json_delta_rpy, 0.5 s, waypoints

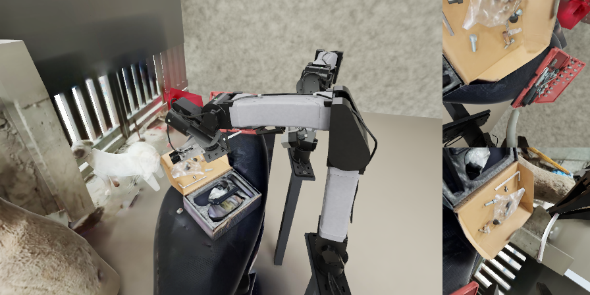R 196 -58 248, 84 17 -52, 42 42 81, 31. L 332 6 225, 7 -77 -64, 51 -53 68, 6. Camera 235 607 625, 9 -82 -56, -99 -11 0

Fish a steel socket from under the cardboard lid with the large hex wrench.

{"right": {"position": {"x": 8.8, "y": 4.6, "z": 17.8}, "rotation": {"roll": -16.9, "pitch": -13.7, "yaw": 13.8}, "grip": 0.34}, "left": {"position": {"x": -24.8, "y": 4.1, "z": -7.7}, "rotation": {"roll": 3.9, "pitch": 17.0, "yaw": 1.5}, "grip": 0.00}}
